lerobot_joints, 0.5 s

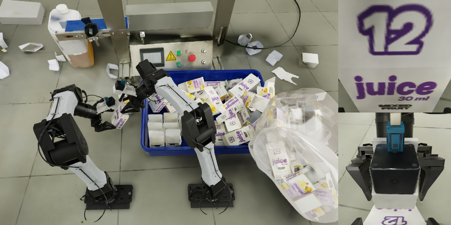R joints 33 124 113 -55 -55 -56, 335 163 196, -25 82 -52, 97 25 -9, 64. L joints 21 104 76 -72 40 99, 313 224 116, 10 -64 -76, -97 -24 7, 93. Camera -87 -17 875, 49 -3 -87, -2 -100 2
{"right_j1.pos": 33.0, "right_j2.pos": 123.9, "right_j3.pos": 112.8, "right_j4.pos": -54.9, "right_j5.pos": -55.4, "right_j6.pos": -56.1, "right_grip.pos": 67, "left_j1.pos": 20.8, "left_j2.pos": 103.8, "left_j3.pos": 76.5, "left_j4.pos": -72.4, "left_j5.pos": 39.8, "left_j6.pos": 99.1, "left_grip.pos": 99}

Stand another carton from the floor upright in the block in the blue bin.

{"right_j1.pos": 31.8, "right_j2.pos": 116.0, "right_j3.pos": 110.9, "right_j4.pos": -58.2, "right_j5.pos": -49.3, "right_j6.pos": -46.6, "right_grip.pos": 65, "left_j1.pos": 26.0, "left_j2.pos": 103.2, "left_j3.pos": 85.4, "left_j4.pos": -80.4, "left_j5.pos": 38.4, "left_j6.pos": 92.8, "left_grip.pos": 100}
